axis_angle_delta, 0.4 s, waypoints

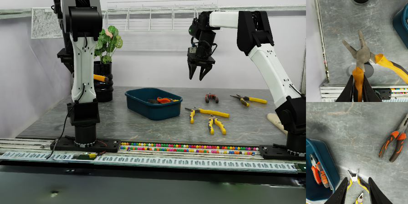R 444 -34 126, 19 22 -96, 32 -93 -15, 40. L 234 396 168, 24 1 -97, -1 -100 -1, 18. Camera -854 29 394, 96 8 -28, 9 -100 0

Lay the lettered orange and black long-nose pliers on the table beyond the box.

right position: -6.6 10.7 -1.0; rotation: -0.22 -0.31 0.93 21.1; gripper: 4.1
left position: 0.0 0.0 0.0; rotation: -0.46 -0.85 0.26 0.1; gripper: 0.0
